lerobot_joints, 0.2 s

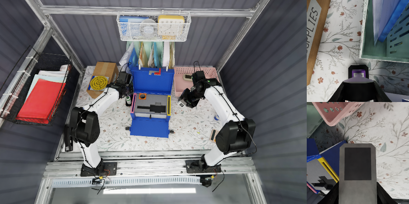R joints 7 103 89 -67 -18 43, 362 -203 143, 12 34 -93, -55 -76 -35, 50. L joints -21 116 91 -32 -13 -19, 493 161 93, 56 2 -83, 6 -100 2, 42. Camera 1 1 850, 46 -2 -89, -3 -100 1
{"right_j1.pos": 7.2, "right_j2.pos": 102.5, "right_j3.pos": 88.9, "right_j4.pos": -66.9, "right_j5.pos": -17.9, "right_j6.pos": 43.2, "right_grip.pos": 54, "left_j1.pos": -20.8, "left_j2.pos": 116.4, "left_j3.pos": 90.9, "left_j4.pos": -32.4, "left_j5.pos": -12.5, "left_j6.pos": -19.2, "left_grip.pos": 45}

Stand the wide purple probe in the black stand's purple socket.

{"right_j1.pos": 7.2, "right_j2.pos": 102.5, "right_j3.pos": 88.9, "right_j4.pos": -66.9, "right_j5.pos": -17.9, "right_j6.pos": 43.2, "right_grip.pos": 10, "left_j1.pos": -20.8, "left_j2.pos": 116.3, "left_j3.pos": 90.7, "left_j4.pos": -32.2, "left_j5.pos": -12.5, "left_j6.pos": -19.2, "left_grip.pos": 0}
